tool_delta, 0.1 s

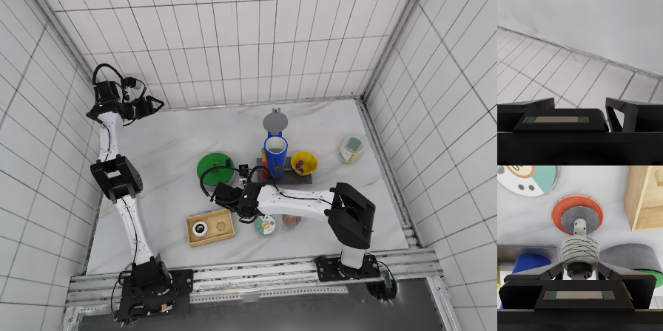R -26 839 364, -3 84 55, -100 1 -7, 43. L -380 771 724, 54 53 65, -81 55 21, 66. Camera 933, -2 86 50, 100 2 0

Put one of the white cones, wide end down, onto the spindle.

R506501510499501501494 L500500500500500500499
